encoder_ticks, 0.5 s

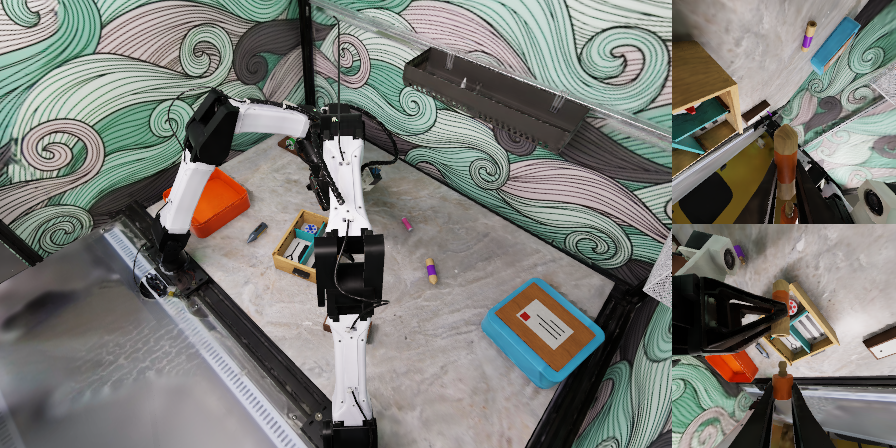R joints 46 125 133 -85 -12 70, 293 49 214, 2 30 -95, -39 -88 -28, 19. L joints -14 126 100 -70 66 -35, 354 49 156, -27 -87 -40, 52 -48 70, 20. Camera -96 -360 821, 46 44 -77, 69 -72 0
2574,3469,3564,1075,1910,2848,19,1889,3481,3189,1253,2803,1655,20

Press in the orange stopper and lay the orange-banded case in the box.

2556,3489,3559,1097,1884,2840,7,1889,3481,3187,1253,2803,1655,8
